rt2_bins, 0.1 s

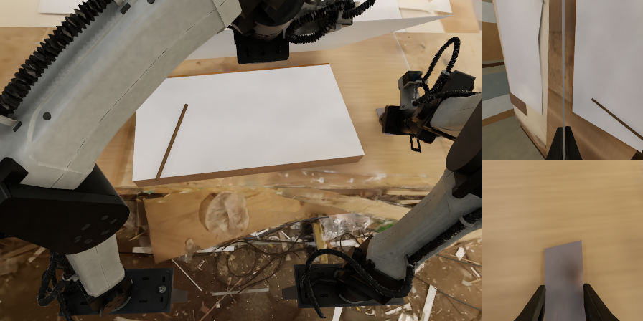R 395 -421 20, 61 -7 -79, -9 -100 2, 37. L 336 -38 338, 68 -1 -73, -73 -7 -68, 3. Camera -26 -1 617, 46 -3 -89, -3 -100 2

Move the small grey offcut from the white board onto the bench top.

0 128 128 128 128 128 128 255 128 128 128 128 128 128 255
